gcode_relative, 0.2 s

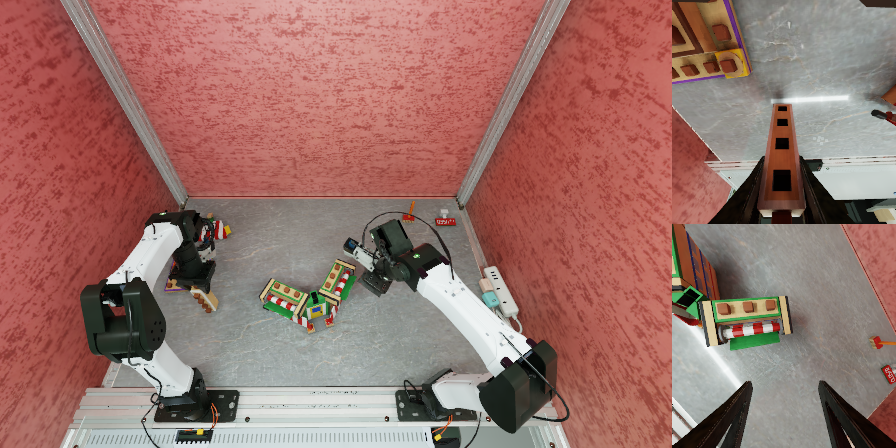R 284 -142 194, 43 26 -87, 81 -54 24, 69. L 266 330 125, -17 1 -98, -6 -100 0, 31. Camera -122 -36 893, 63 -1 -77, -1 -100 1

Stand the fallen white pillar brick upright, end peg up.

T1 G91 G1 X0.0 Y0.0 Z0.0 A0.0 B0.0 C0.0 S69.2
T2 G91 G1 X0.7 Y-0.1 Z-0.2 A0.0 B0.0 C0.0 S17.9
